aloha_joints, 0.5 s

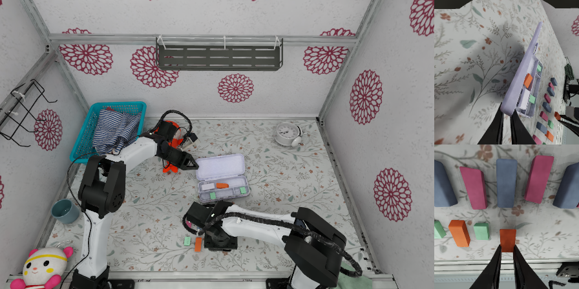R joints 60 96 59 -54 -2 63, 129 -67 32, -1 -1 -100, -5 -100 1, 19. L joints -19 131 101 -41 44 12, 431 32 63, 1 -72 -69, -64 -53 55, 11. Camera -111 -50 875, 63 -1 -78, -1 -100 0
[-0.334, 2.286, 1.759, -0.713, 0.765, 0.209, 0.12, 1.055, 1.667, 1.026, -0.945, -0.040, 1.106, 0.21]

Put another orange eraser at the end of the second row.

[-0.334, 2.286, 1.759, -0.713, 0.765, 0.209, 0.06, 1.065, 1.695, 1.005, -0.885, -0.034, 1.131, 0.08]
